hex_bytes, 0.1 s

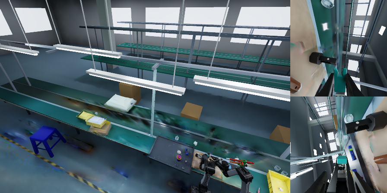R 852 1617 1043, -46 14 88, -10 97 -21, 49. L 802 1629 1091, 54 23 81, 9 -97 22, 21. Camera 1754, 0 54 84, 100 0 0

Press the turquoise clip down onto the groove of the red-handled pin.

80080080080080080074B7FB7F4803800800800FFF
